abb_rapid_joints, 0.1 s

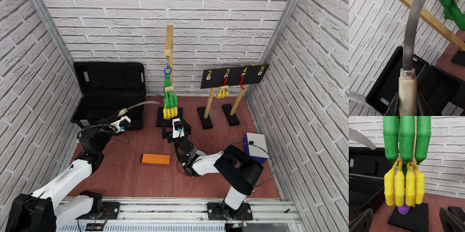R joints 50 97 34 70 35 -6, 354 -44 225, 96 24 10, 24 -97 3, 94. L joints -11 60 28 33 7 56, 361 212 277, 95 -32 1, -17 -54 -82, 22. Camera -140 -39 904, 62 -1 -79, 0 -100 1
T_ROB_R: MoveAbsJ [49.9,96.6,34.4,70.1,34.9,-6.3], vmax, fine, tool0;
T_ROB_R: g_MoveTo 93.7;
T_ROB_L: MoveAbsJ [-11.1,60.1,28.2,33.4,7.4,56.2], vmax, fine, tool0;
T_ROB_L: g_MoveTo 22.4;

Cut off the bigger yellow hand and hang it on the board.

T_ROB_R: MoveAbsJ [46.7,100.1,36.9,74.1,28.9,-5.5], vmax, fine, tool0;
T_ROB_R: g_MoveTo 94.6;
T_ROB_L: MoveAbsJ [-17.1,63.9,29.5,37.9,-0.1,57.1], vmax, fine, tool0;
T_ROB_L: g_MoveTo 0.0;
